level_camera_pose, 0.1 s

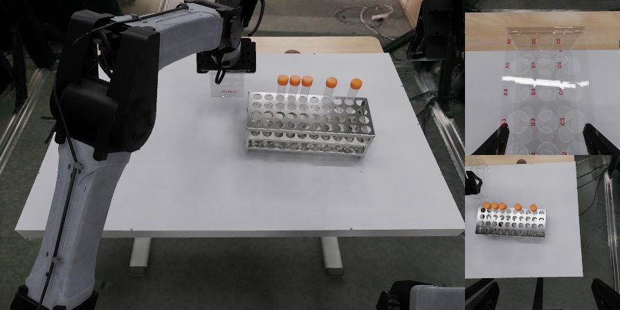R 270 260 339, -2 87 49, 100 2 1, 95. L -11 508 614, 0 80 60, 100 0 0, 78. Camera 570, 0 82 58, 100 0 0
R567565335498587549600502501095 L497627404500580560600500500078

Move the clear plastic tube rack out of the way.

L498625404500579561600499500094
